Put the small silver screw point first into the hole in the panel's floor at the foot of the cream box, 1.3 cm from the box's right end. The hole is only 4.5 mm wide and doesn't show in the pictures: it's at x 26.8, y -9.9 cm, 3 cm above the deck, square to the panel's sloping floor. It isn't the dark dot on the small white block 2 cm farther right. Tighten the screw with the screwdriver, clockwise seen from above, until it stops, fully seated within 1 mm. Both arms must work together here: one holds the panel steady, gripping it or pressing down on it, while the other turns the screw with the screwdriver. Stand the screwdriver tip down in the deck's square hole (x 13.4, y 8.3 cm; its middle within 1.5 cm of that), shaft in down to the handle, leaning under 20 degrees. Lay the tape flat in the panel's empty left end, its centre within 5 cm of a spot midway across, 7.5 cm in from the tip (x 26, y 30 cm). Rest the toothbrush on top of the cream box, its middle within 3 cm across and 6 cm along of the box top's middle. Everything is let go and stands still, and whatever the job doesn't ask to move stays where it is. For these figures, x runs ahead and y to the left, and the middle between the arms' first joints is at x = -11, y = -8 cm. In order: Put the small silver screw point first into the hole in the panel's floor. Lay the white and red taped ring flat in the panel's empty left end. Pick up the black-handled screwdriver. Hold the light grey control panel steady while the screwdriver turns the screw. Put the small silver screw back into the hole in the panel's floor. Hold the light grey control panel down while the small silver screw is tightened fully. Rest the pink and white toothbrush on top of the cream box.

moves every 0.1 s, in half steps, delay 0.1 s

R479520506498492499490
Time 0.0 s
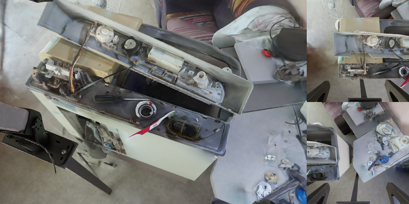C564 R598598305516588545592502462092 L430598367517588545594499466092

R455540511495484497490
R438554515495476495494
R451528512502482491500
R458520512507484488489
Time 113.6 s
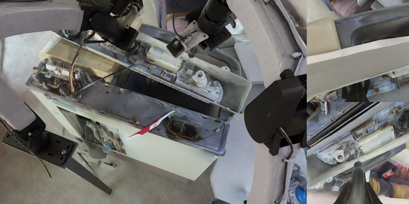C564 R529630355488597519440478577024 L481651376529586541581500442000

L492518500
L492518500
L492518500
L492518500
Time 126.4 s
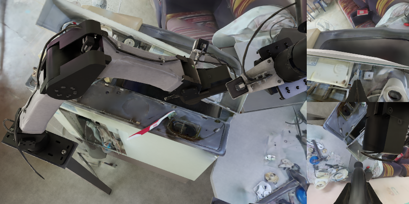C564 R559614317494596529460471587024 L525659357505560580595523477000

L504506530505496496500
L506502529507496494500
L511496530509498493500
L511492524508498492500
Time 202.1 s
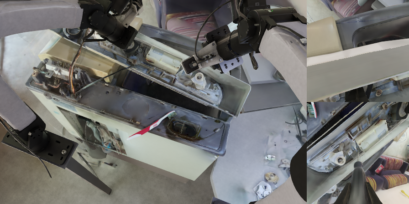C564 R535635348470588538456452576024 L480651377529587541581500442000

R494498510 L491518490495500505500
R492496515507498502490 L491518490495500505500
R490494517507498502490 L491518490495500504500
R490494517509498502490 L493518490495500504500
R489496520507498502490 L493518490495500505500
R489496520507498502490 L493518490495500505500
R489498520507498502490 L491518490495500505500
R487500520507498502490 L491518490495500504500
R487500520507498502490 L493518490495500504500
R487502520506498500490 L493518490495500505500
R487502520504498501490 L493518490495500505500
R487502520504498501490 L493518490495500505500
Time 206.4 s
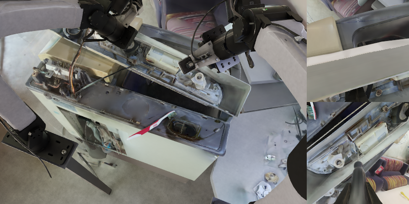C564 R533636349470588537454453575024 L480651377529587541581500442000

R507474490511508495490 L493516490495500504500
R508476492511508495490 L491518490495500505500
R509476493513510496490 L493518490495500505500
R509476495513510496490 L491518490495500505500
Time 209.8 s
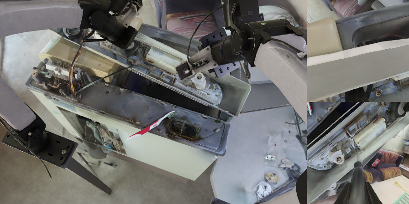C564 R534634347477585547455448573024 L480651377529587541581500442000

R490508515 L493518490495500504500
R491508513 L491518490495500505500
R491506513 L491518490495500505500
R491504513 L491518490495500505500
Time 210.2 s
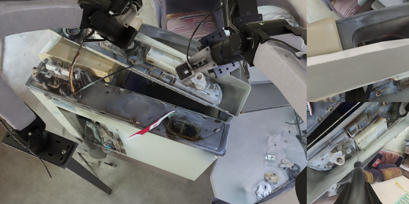C564 R533634348477586546455448573024 L480651377529587541581500442000

R493504512 L493518490495500505500
R496502507 L493518490495500504500
L491518490495500504500
L491518490495500505500
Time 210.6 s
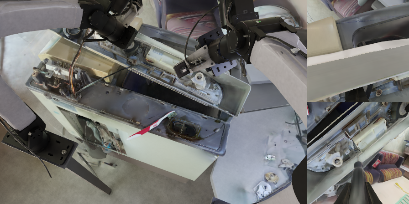C564 R532635349477586546455449573024 L480651377529587541581500442000

L493518490495500505500
L493518490495500505500
L491518490495500505500
L491518490495500505500
L491518490495500505500
L493518490495500505500
R498502501 L493518490495500504500
R498502501498498501490 L491518490495500504500
R496504501 L491518490495500505500
R498504501 L493518490495500505500
R498504499 L491518490495500505500
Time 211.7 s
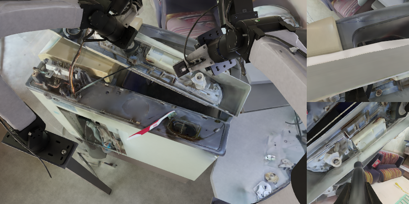C564 R532635350477586546454449573024 L480651377529587541581500442000

R497504497 L491518490495500504500
R496504499 L491518490495500505500
R496504499 L493518490495500505500
R496504499498498499490 L493518490495500505500
R496504499 L491518490495500505500
R496504499 L491518490495500505500
R496504499 L493518490495500505500
R495504497 L493518490495500504500
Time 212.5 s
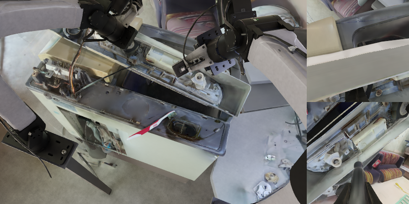C564 R532635350478586546454449573024 L480651377529587541581500442000

R495504497 L491518490495500505500
R498504499 L491518490495500505500
R498504499 L493518490495500505500
R498504499 L491518490495500504500
R498504499 L491518490495500505500
R498504499 L493518490495500505500
R498504499 L493518490495500505500
R498504499 L491518490495500505500
R498504499 L491518490495500505500
R497504497 L491518490495500505500
R497504497 L493518490495500505500
R496504495 L493518490495500504500
R496506495 L491518490495500504500
R495506495 L491518490495500505500
R494506493 L493518490495500505500
R494506493498498501490 L493518490495500505500
R493506491 L491518490495500505500
R493506491 L493518490495500505500
R493506491 L491518490495500505500
R494506493 L491518490495500504500
R496502493 L491518490495500505500
R498498492 L493518490495500505500
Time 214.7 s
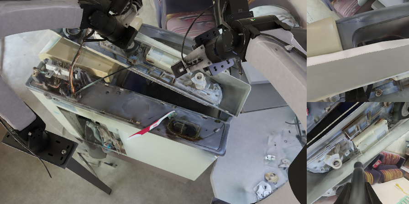C564 R531636350478587545453450573024 L480651377529587541581500442000

R498498492 L493518490495500505500
R498498492 L491518490495500504500
R498498492 L491518490495500505500
R500498494 L491518490495500505500
R500496494 L491518490495500505500
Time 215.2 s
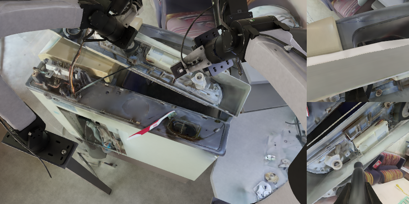C564 R531637350478587544453451573024 L480651377529587541581500442000

R501496496 L493518490495500505500
R501496496 L493518490495500504500
R501496496 L491518490495500505500
R501496496 L493518490495500505500
R501496496 L493518490495500505500
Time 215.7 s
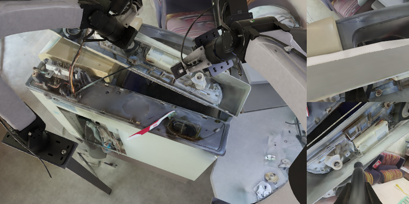C564 R531637349478587544453450573024 L480651377529587541581500442000

R501496496 L491518490495500505500
R501496498 L491518490495500505500
R501496498 L493518490495500505500
L493518490495500505500
L491518490495500505500
L491518490495500505500
L491518490495500505500
L493518490495500505500
L493518490495500505500
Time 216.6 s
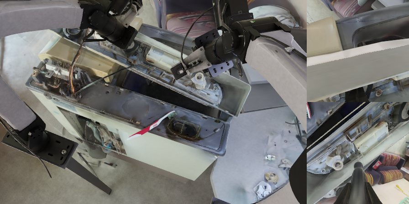C564 R531637349477587544453451573024 L480651377529587541581500442000

L493518490495500505500
L491518490495500505500
R502498501 L491518490495500504500
R502496501 L493518490495500505500
R502496501 L493518490495500505500
R502494501 L491518490495500505500
R505494503 L491518490495500505500
R505492503 L493518490495500505500
R505492505 L493518490495500504500
R505492505504502501490 L491518490495500505500
R506492507 L491518490495500505500
R506494507 L493518490495500505500
R507496509 L493518490495500504500
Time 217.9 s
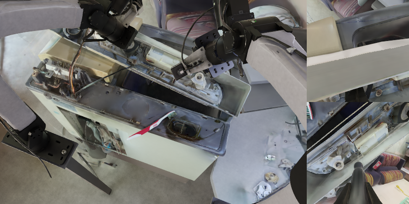C564 R531636348476587543453451573024 L480651377529587541581500442000

R507496509 L491518490495500504500
R505496509 L491518490495500505500
R505496509 L493518490495500505500
R507496510 L493518490495500504500
R507496510 L491518490495500504500
R509496510502504499490 L493518490495500505500
R509498510 L493518490495500505500
R509498510 L491518490495500505500
R510496512 L491518490495500505500
R510498512 L493518490495500505500
R509498510 L491518490495500505500
R507496510 L491518490495500505500
R505496509 L491518490495500505500
R503496510 L491518490495500505500
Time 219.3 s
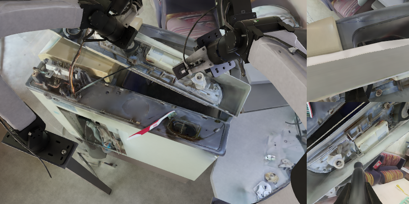C564 R532636348477587544454450573024 L480651377529587541581500442000

R502498508 L493518490495500504500
R502502506 L493518490495500504500
R501504504 L491518490495500505500
R501504504 L491518490495500505500
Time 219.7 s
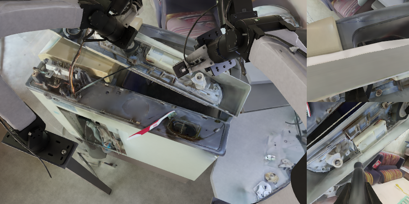C564 R532635349477586545454450573024 L480651377529587541581500442000

R501504504 L491518490495500505500
R501504504 L491518490495500504500
R503504503 L493518490495500505500
R502506501 L493518490495500505500
R502506501 L491518490495500504500
R501506502 L491518490495500505500
R502506499 L493518490495500505500
R500506500 L493518490495500505500
R500506500 L491518490495500505500
L491518490495500505500
L491518490495500505500
L493518490495500504500
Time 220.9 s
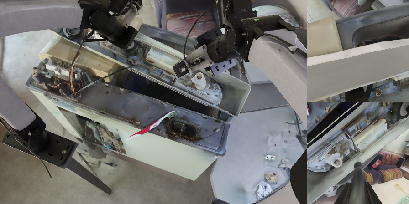C564 R532635349477586545454450573024 L480651377529587541581500442000

L491518490495500505500
R499498498 L491518490495500505500
R499496498 L491518490495500505500
R499494498 L493518490495500505500
R501494496 L493518490495500505500
R501492496 L493518490495500505500
R501492496 L491518490495500505500
R500492492502502499490 L491518490495500505500
R497494490 L491518490495500505500
R497494488506504498490 L491518490495500505500
R496496485506504498490 L493518490495500504500
R496496485508504498490 L493518490495500504500
R495498483509504495490 L491518490495500505500
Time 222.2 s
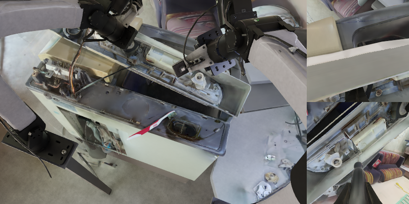C564 R532635350477586546455449573024 L480651377529587541581500442000

R495498481509504495490 L491518490495500505500
R494498479509506495490 L491518490495500505500
R494498479509506495490 L491518490495500505500
R492496479509504495490 L491518490495500505500
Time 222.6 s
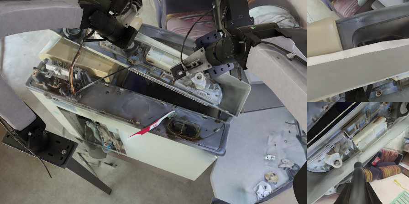C564 R532636349481585549455448573024 L480651377529587541581500442000

R490488480510504497490 L491518490495500504500
R490484480512504499490 L493518490495500504500
R491484482510502499490 L493518490495500504500
R493486483508502500490 L493518490495500505500
